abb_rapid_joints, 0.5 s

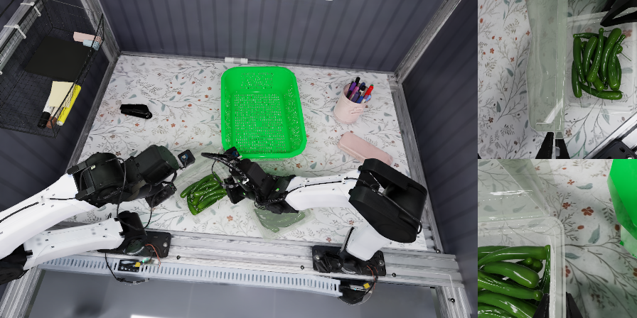R joints 65 95 42 9 11 23, 200 53 50, 46 57 -68, 65 -74 -17, 12. L joints -56 42 50 -74 -19 2, 134 208 168, 48 -14 -87, -73 -62 -30, 1. Camera -158 12 854, 48 2 -88, 8 -100 2
T_ROB_R: MoveAbsJ [65.3,95.2,41.8,9.4,11.4,22.6], vmax, fine, tool0;
T_ROB_R: g_MoveTo 12.1;
T_ROB_L: MoveAbsJ [-56.0,42.0,50.4,-74.0,-18.6,2.1], vmax, fine, tool0;
T_ROB_L: g_MoveTo 1.5;

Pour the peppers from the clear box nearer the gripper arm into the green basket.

T_ROB_R: MoveAbsJ [65.2,95.7,41.8,9.5,11.0,21.8], vmax, fine, tool0;
T_ROB_R: g_MoveTo 0.0;
T_ROB_L: MoveAbsJ [-55.8,42.2,50.4,-73.6,-17.5,2.4], vmax, fine, tool0;
T_ROB_L: g_MoveTo 21.9;
